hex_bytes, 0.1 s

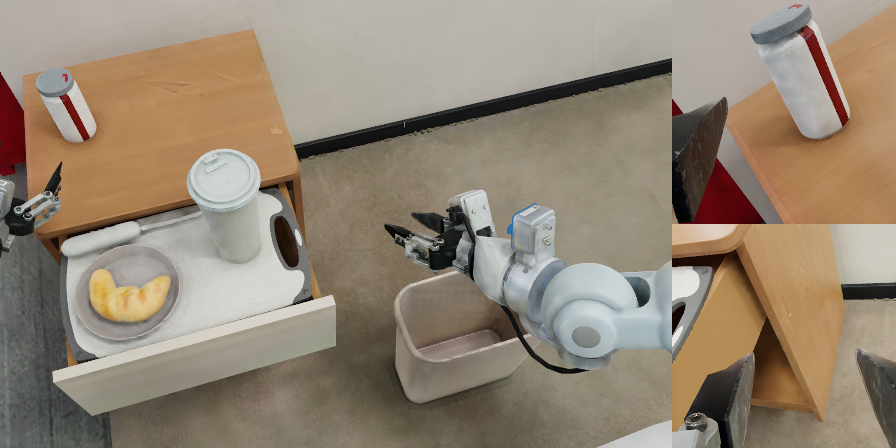R 95 741 476, -58 47 67, 81 23 54, 49. L -408 658 528, 9 13 99, 92 36 -14, 78. Camera 1134, 0 84 54, 100 0 0

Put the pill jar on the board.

8008008008008008008368308078708077DB74E3A1
